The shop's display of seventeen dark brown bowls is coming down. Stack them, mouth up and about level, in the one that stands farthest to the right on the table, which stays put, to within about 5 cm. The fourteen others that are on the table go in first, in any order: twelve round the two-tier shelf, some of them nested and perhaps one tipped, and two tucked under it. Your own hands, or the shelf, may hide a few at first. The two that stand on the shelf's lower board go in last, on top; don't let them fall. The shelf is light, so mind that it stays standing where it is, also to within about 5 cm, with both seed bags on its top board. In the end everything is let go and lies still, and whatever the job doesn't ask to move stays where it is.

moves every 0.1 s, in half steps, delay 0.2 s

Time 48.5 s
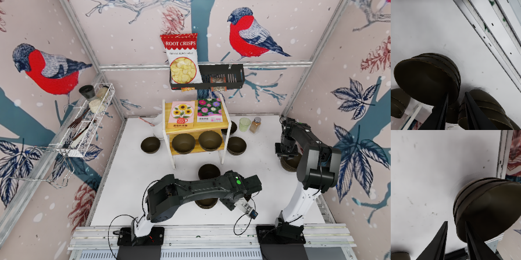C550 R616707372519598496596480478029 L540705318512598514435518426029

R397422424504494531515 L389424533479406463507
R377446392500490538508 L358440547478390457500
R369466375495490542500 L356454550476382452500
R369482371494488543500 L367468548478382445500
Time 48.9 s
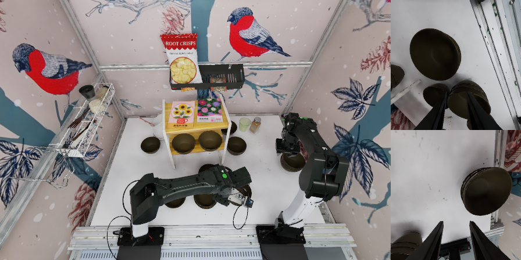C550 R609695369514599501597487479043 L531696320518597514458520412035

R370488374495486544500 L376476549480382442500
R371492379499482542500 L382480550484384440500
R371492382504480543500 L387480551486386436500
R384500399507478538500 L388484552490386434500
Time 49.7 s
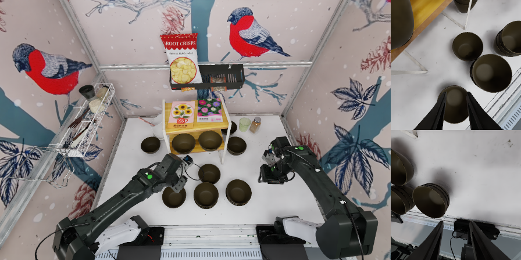C550 R572691330480598501598520501043 L478689337537583541578495438035

R477528492499498509500 L377516559470386457500
R481510500502500508500 L380524565456388465500
R484504502502500508500 L383522572446392470500
R487502499500500507500 L386514586440396471500
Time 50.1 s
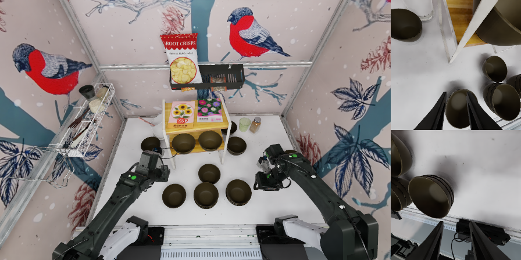C550 R568696326477597499597523504043 L456691345524581553596474497035

R488502497500500507500 L386518589435402472500
R488502497498500506500 L390518593442412472500
R489502495498498506500 L394520598448418474500
R491502496 L404526598462434478500
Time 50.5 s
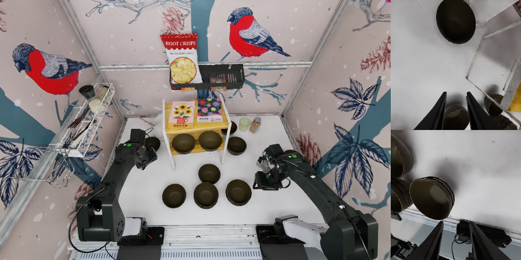C550 R567697327477597500597523504043 L437693362510593535578471555035

R493502496 L413528599476444482500
R497500498 L445540555483464486500
L475548517483476489500
L500544486484488492500
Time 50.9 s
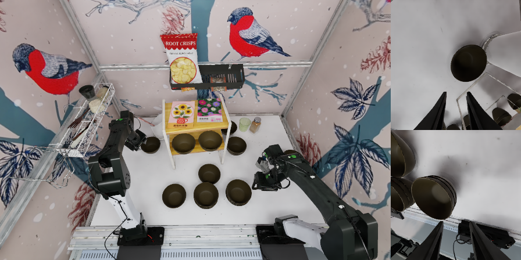C550 R566697327475597499597525503043 L423696382508596525555475580035

L504532483488492492500
L504522483492494495500
L504518483493496496500
L502518482491496496500
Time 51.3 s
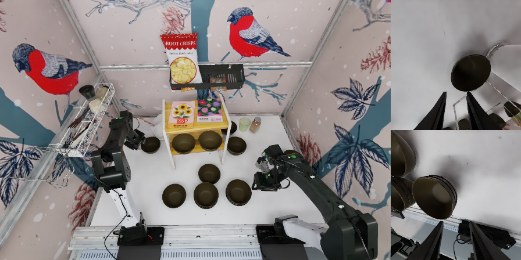C550 R566697326474597498596526504043 L420701385510597521547477585035

L503518481491496496500
L503518481491496496500
L502518482492496497500
L501516484492498497500
L500512488495498497500
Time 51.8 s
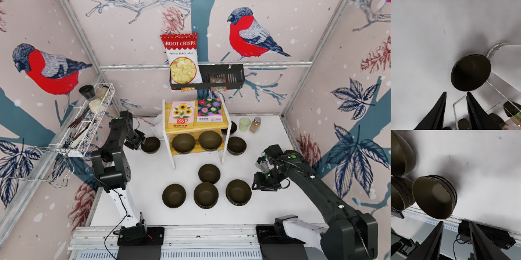C550 R566697326474597498596526504043 L420702385510597521547477585035

L499504494
L499504494
L498502496
hold
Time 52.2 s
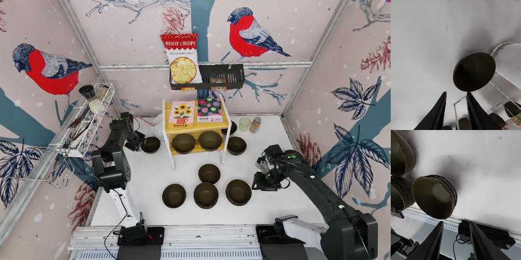C550 R566697326474597498596526504043 L421703384511598519546478586035

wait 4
R485522519508504503500 L501520510502500501500
R473546538511506505500 L500542519506500502500
R468570532509506504500 L504560517502500501500
R468578520505504503500 L505566515
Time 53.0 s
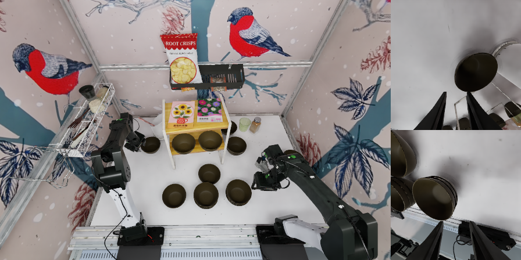C550 R566697327474597499596526504043 L420704383511598518545479587035

R474574507501504503500 L506548516502500501500
R477568502497504501500 L506530516
R484554499496504500500 L505512518506502502496
R489542495496502500500 L505504515506502502500
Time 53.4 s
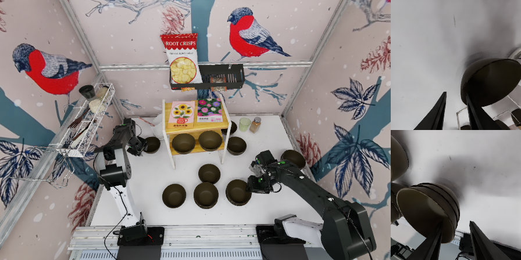C550 R561708328473596501596527505043 L421714382512598515544482588035

R495526497498502499460 L503502514506502502492
R497518498498502499460 L505502510503502502495
R498512496497502498479 L506502509503502502492
R498510496496502500488 L505502508503502502495
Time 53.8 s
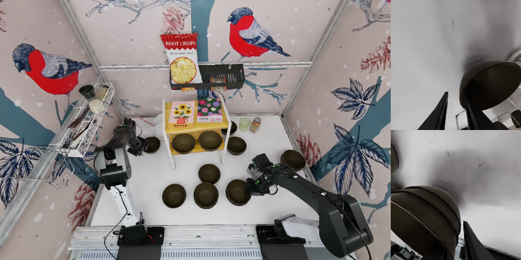C550 R560715328473596500596527505017 L420716383512598516544480588029

R501512479488502497489 L505504508502502501492
R505514463481502497489 L501502506502500501495
R506474475484512499490 L501502503500500500492
R506434490489522502490 L501500503500500500495
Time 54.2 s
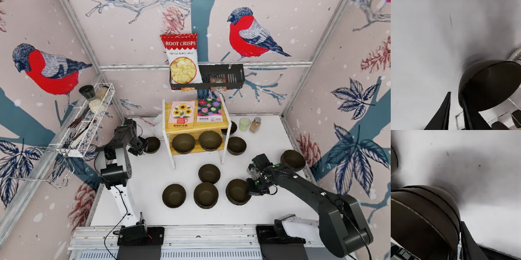C550 R560715328473596500596527505012 L421716384512598516545480587019

R526398519497546505490 L501500503500500500485
R542372553511568509490 L501500503500500500487
R565386561512586508490 L502500494497500498500
R580412549504592505490 L505502484492500497500
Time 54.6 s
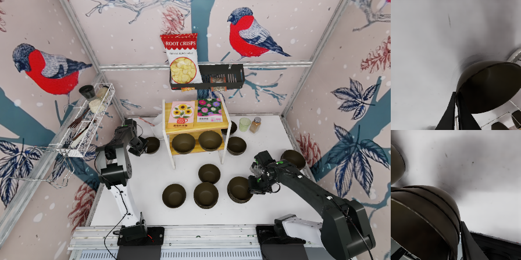C550 R562706329473596502596527492012 L421717384512598516545480587004

R591438539497596505490 L503472488497500498500
R596448540495598504490 L502442489500500500497
R601448546500598504490 L503416476503500499497
R605448551502598504490 L504390467511500502497
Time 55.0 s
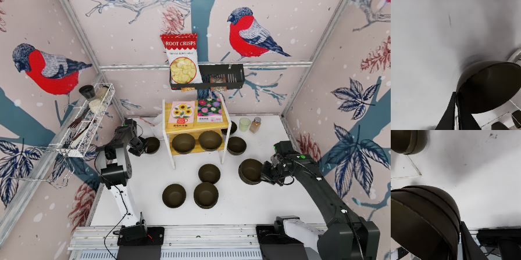C550 R576693339476595519581530451012 L421716383512598515545481587004

R613452553503600502490 L515380424512500503497
R616454556505600503490 L526380386512502503497
R623454557508602503490 L541408343504502500497
R629452559511602502490 L547434331498504499497
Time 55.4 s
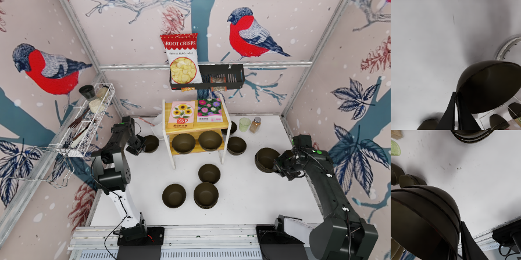C550 R593686346487595528547531418012 L423705377512598518545479587004

R635456563512600500490 L556456327496510500497
R639460568513596499490 L560466329496514500497
R629478566514580497490 L575472339500528500497
R616492563513566494490 L583474349504542500497
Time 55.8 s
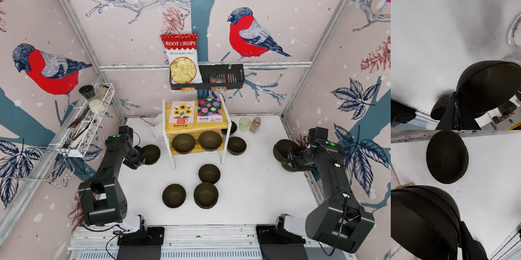C550 R612682353500595531502531405012 L431695351512598517548479585004

R581516540508546495490 L599480368507560500497
R551532524504530498490 L603486383507574500497
R530526512502518497490 L593500410506574499497
R521524504502512497490 L578510431506566499497
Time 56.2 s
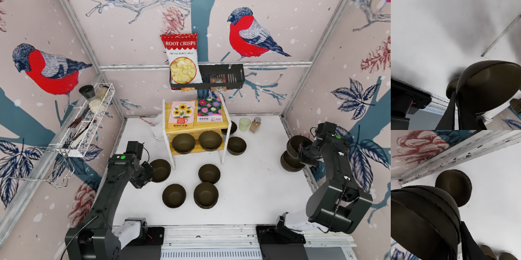C550 R626685359508595530473531409012 L445691329516597517567476570004

R519512503502508494490 L543530452500544500497
R518504505503508495490 L520542465496526502497
R520498506504506493490 L504536479497512501497
R520496506504506493490 L501522491503506499497
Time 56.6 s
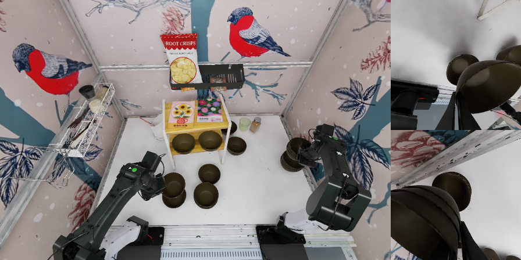C550 R627689359508596528470530409012 L457695318520597509587478545004

R518496505503506495490 L500508500506506499497
R518496505503506495490 L501500503507506497497
R517498504503506495490 L501496503507504497497
R512498503 L502496501507504497497
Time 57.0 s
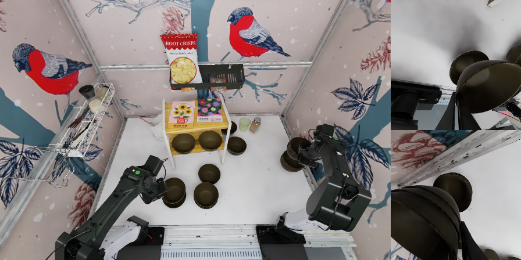C550 R627689359509595529469531410012 L456699315519598506588480544004

R506500502 L502496501506504499497
L500496500506504499497
L500496500506504499497
hold
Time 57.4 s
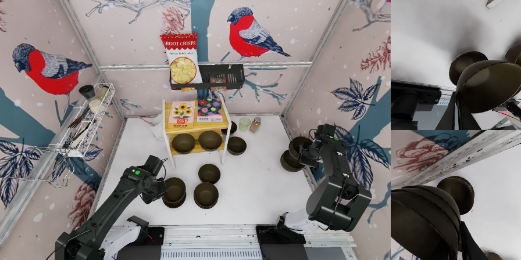C550 R629688360512595530468532411012 L456699316520598507588479543004

hold
hold
hold
hold
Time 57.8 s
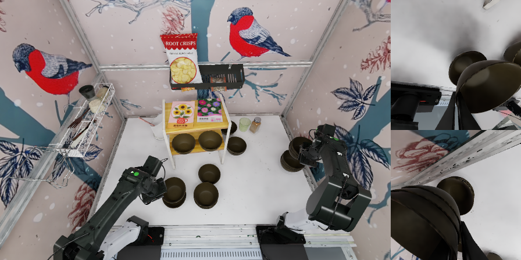C550 R629688359512595530468532411012 L456699316520598508588478541004

R497520498497498501490 L500524507501498503497
R496540495 L500548514504496505497
R495560492492498505490 L500566507500498507497
R495568492490498505490 L501570503496498509497
R498558499491498506490 L499552502497496508497
